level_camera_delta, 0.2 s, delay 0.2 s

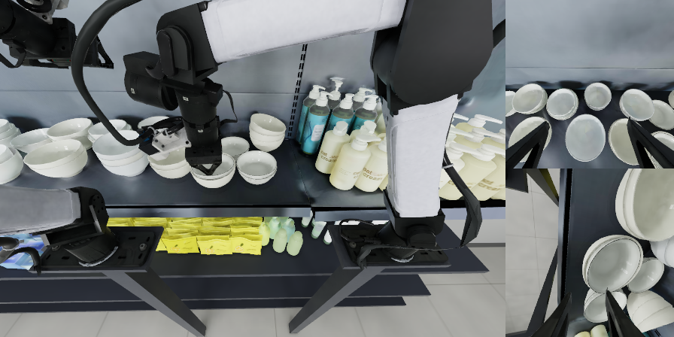R -99 266 316, -9 97 24, -18 -25 95, 39. L -363 89 441, -3 57 82, 100 0 4, 92. Camera 389, 1 66 75, 100 -2 0

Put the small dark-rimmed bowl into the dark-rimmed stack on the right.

R500543509501500497499 L500500500
